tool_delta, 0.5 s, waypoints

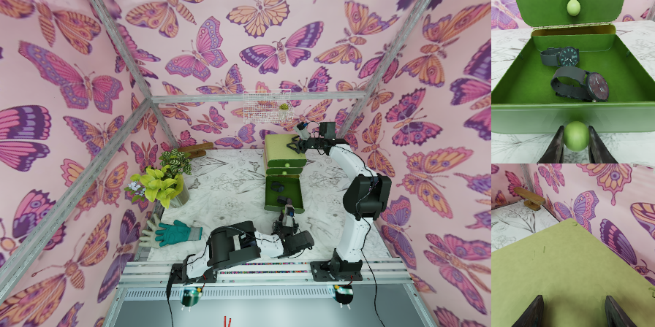R 241 558 607, -72 44 54, 60 -2 80, 59. L 183 741 285, 11 33 94, 99 2 -13, 24. Camera 797, -1 77 64, 100 2 0

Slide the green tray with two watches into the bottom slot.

R489498504502497502501 L505498521502499499477
